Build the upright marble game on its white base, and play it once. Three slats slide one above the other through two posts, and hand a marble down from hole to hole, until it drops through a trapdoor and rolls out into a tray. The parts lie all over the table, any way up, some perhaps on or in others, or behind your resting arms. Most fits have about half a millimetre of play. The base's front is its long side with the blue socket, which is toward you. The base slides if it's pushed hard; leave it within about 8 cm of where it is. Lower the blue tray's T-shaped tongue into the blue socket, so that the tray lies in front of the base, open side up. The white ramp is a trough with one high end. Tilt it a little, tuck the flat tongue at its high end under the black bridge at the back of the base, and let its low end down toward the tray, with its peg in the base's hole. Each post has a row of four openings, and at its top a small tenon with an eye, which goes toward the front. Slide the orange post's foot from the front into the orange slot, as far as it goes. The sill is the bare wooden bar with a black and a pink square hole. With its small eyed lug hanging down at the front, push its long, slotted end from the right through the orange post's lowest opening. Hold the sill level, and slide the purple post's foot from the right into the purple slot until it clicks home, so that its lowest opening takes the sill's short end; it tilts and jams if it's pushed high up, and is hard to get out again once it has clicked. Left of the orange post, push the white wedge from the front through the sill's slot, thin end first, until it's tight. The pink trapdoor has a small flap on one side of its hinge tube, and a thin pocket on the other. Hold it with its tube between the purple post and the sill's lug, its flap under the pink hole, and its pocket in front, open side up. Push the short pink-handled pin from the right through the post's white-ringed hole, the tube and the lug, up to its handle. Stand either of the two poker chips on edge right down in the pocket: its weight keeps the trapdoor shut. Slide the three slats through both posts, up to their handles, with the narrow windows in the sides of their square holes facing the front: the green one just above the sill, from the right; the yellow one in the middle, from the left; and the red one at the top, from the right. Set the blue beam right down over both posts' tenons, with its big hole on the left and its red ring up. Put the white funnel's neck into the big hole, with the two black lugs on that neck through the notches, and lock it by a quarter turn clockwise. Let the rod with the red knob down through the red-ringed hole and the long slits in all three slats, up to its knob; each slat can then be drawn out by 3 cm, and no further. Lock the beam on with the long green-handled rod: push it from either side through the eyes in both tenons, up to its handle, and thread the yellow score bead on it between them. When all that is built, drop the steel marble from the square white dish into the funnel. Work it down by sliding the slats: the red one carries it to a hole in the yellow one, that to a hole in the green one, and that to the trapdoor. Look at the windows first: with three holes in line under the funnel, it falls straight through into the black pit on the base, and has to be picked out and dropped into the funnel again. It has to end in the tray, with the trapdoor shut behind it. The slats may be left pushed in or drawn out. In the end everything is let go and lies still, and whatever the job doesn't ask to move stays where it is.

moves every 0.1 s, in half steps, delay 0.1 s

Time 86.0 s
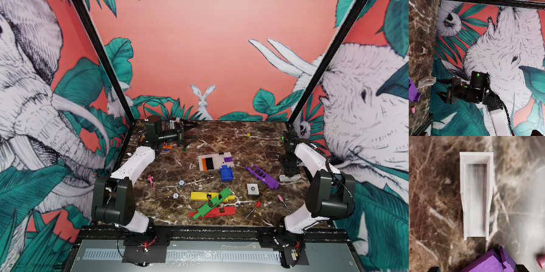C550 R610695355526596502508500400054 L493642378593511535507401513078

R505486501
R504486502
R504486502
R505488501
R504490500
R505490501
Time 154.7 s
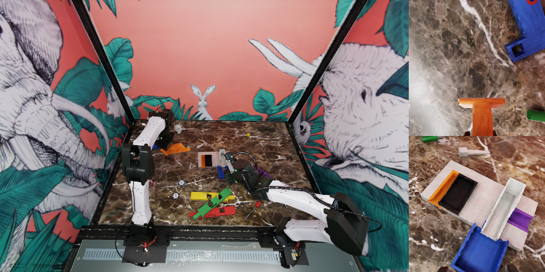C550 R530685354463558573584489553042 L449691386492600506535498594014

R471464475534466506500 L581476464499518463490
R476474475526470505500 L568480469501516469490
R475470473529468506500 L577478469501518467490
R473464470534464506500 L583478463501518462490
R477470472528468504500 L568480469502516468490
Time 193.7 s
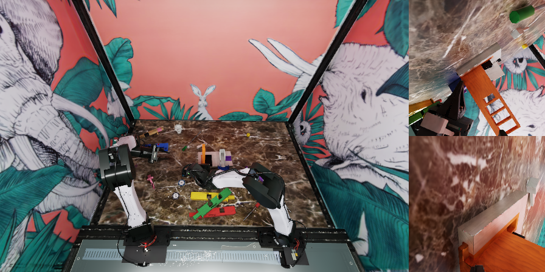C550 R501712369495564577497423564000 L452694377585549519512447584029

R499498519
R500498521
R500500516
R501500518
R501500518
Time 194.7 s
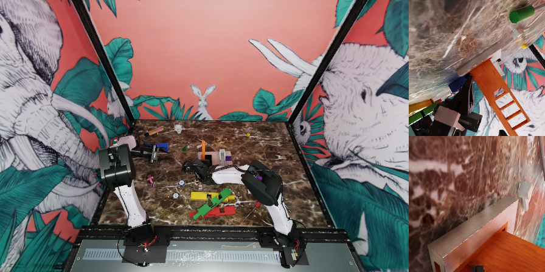C550 R501711375495564577497423564000 L452694377585549519512447584029

R504502507
R502500503
R502500503
R502500503
R502500503
R502500503
R502500503
R502500503
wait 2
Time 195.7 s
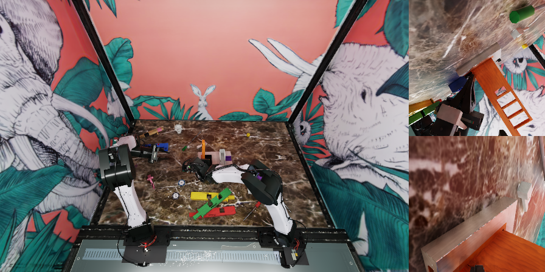C550 R501711376495564577497423564000 L452694377585549519512447584029

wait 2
R500500488 L492502514506500515500
R500500477 L485504530512502532500
R502484452 L478506541517502545500
R510466434 L470502552520502553500
R510462434 L469494546517500545500
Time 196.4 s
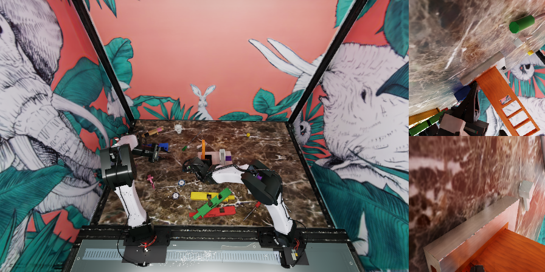C550 R501712375495564576497424564000 L452696379580557518520446582029

R508458454 L464490549519498549500
R513468479504504502500 L460490551522498554500
R520486486 L459488557526500559500
R520490486 L456482563530500563500
R518488487 L452478568531500565500
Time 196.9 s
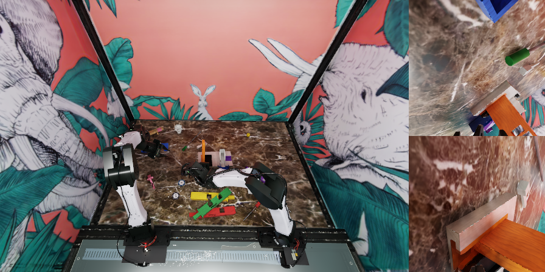C550 R500709369494564577497423564000 L449700386564574520537447577029

R516486488 L448476570531498565500
R516486488 L445474572532498567500
R516486488 L445474572534498566500
R516486488 L443474573535498568500
R511486491 L442470576537500567500
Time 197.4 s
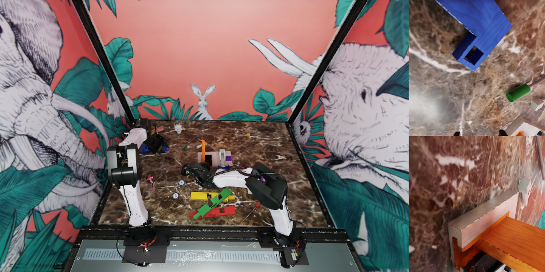C550 R501709369494564577497423564000 L445702394538588527556455569029

R505488492 L443466580537500567500
R500494493 L442464583538500568500
R500500493 L442466583538498568500
R499502494 L441472581537498567500
R499502494 L439476582535498568500
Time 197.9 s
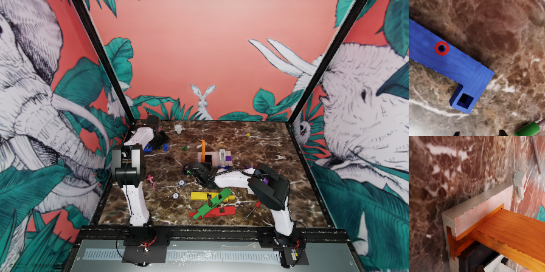C550 R503707369495563577498423563000 L441701403510592539573467560029

R499502494 L438480580534498566500
R499502494 L441480574531496565500
R499500494 L446476566530496559500
R499502494 L451472559528494551500
R499502494 L457474546523494540500
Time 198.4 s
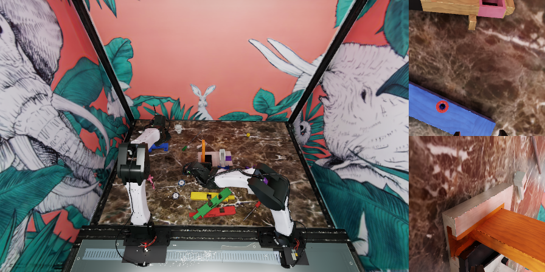C550 R503707369495563577498423563000 L436702413484585550583484553029

R500500496 L460476538522492533500
R500500496 L465478535520492530500
R500500496 L467478535518494531500
R500500496 L468480537518494531500
R500500496 L469478534519494533500
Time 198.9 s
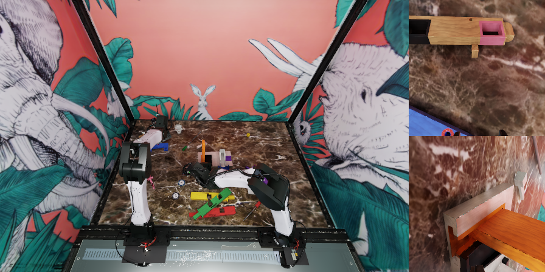C550 R503707368495563577498423563000 L433702417473579556586493551029

L470476532519494528500
L473474525517492520500
L475474521516492516500
L478476518514490512500
L479478515512490512500
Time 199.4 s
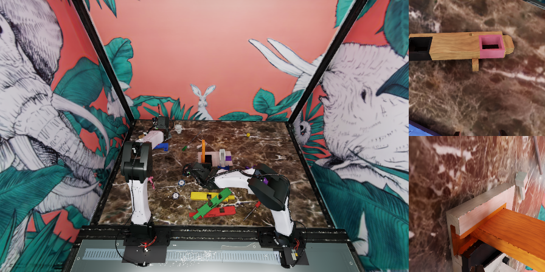C550 R503707368495564577498423563000 L432702419468574559587498549029

L480478514511490510500
L480478514511492510500
L482478513511492510500
L482476513511492510500
L480476514512492509500
L482478513512492509500
L482476513512492509500
L482478513512490509500
L482476513512490509500
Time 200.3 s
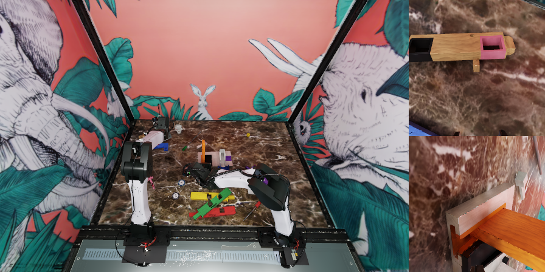C550 R503707368495564577498423563000 L431703419467574559587499549029

L480476514512490509500
L482476513512492509500
L483476515512492509500
L480476514512490509500
L482476513512490509500
L482476513512492509500
L482476513512492509500
L482476513512492509500
L483474515512490509500
L483476515512490509500
L484478512510492508500
L487480513509494507500
L488480512509494507500
L488480512509494507500
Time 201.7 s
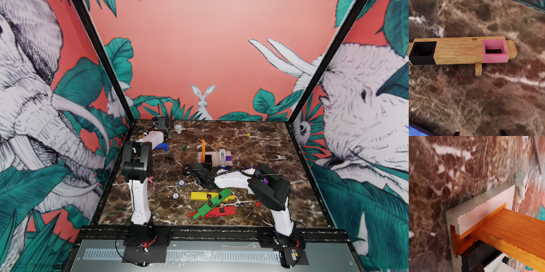C550 R503707368495564577498423563000 L431702420466573560586500550029

L476500530509494507500
L467520550509494507500
L466518548509494507500
L463518552510494506500
L460504551514494504500
L462494562515494503500
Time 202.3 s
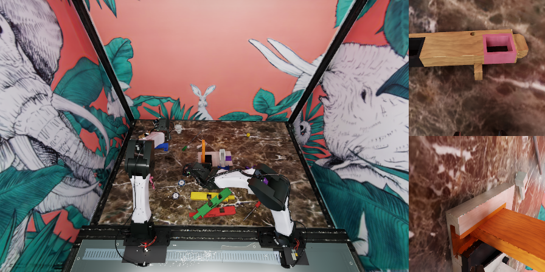C550 R503707368495564577498423563000 L429711424464574558586502550029

L469490550515496503500
L474492543513496502500
L477492536511496503500
L477490539511496503500
L477486532511496503500
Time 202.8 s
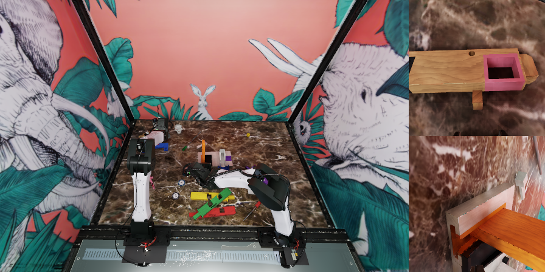C550 R503707368495564577498423563000 L426715430464573559586502551029

L477486528511496503500
L477484528511496503500
L477486532513496502500
L477488532511496503500
L478492529511496503500
